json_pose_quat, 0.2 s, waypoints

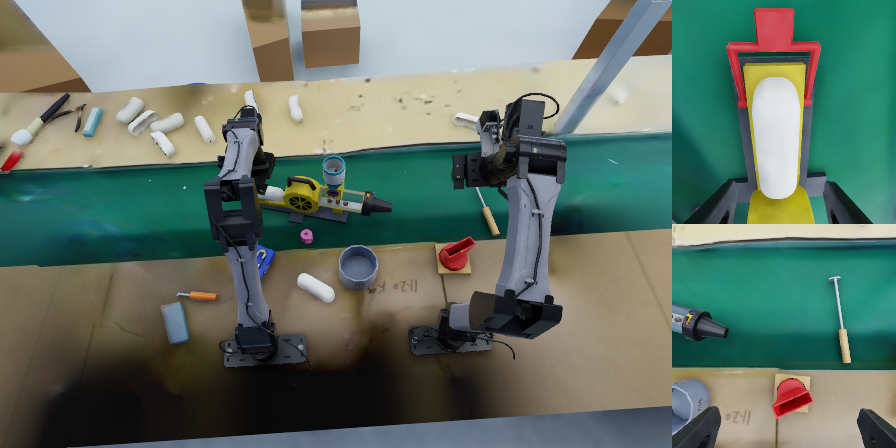R 278 -270 311, 50 1 -86, -1 -100 -1, 92. L 458 235 73, 9 -2 -100, 96 -27 9, 58. Camera -193 49 982, 48 -1 -88, -6 -100 -2
{"right": {"position": [0.278, -0.270, 0.311], "rotation": [0.004, -0.965, 0.004, -0.261], "gripper": 0.092}, "left": {"position": [0.458, 0.235, 0.073], "rotation": [0.035, 0.796, 0.604, 0.028], "gripper": 0.058}}

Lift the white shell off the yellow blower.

{"left": {"position": [0.459, 0.237, 0.071], "rotation": [0.035, 0.797, 0.602, 0.025]}}
